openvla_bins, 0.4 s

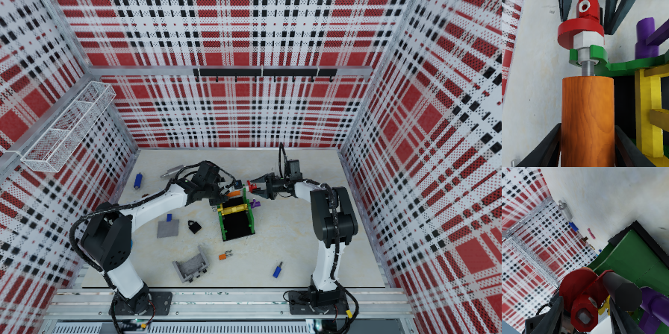R 15 86 927, -93 9 35, 17 97 20, 45. L -102 104 904, 42 13 90, 22 94 -25, 48. Camera 879, 0 -65 -76

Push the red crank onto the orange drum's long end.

144 127 121 128 128 128 124 128 128 128 128 128 128 7
